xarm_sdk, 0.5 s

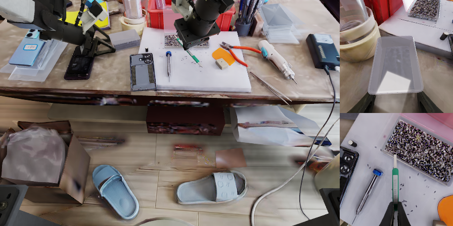R 409 -39 73, 38 22 -90, 49 -87 -1, 7. L 504 211 13, 32 -79 -52, -93 -37 -1, 61. Camera -86 4 417, 60 1 -80, 1 -100 0
right.set_servo_cartesian([408.9, -39.2, 73.4, -179.5, -25.9, 29.1])
right.set_gripper_position(67)
left.set_servo_cartesian([504.3, 210.9, 12.7, -179.3, -58.6, -68.7])
left.set_gripper_position(560)

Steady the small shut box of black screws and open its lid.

right.set_servo_cartesian([389.6, -43.6, 61.3, -179.4, -21.7, 3.8])
right.set_gripper_position(0)
left.set_servo_cartesian([504.0, 210.9, 12.7, -179.1, -58.7, -68.9])
left.set_gripper_position(459)
